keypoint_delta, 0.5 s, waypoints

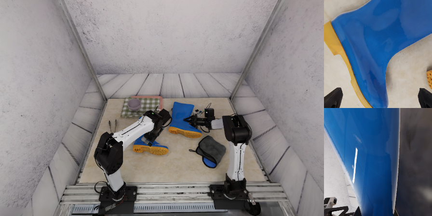R 175 835 612, -91 30 29, 27 95 -13, 26. L -63 751 430, -15 97 21, 56 -9 82, 95. Camera 886, 0 75 67, 100 0 0

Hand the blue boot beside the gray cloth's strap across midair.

R501500498509529502495479509 L512507494497515475515496462
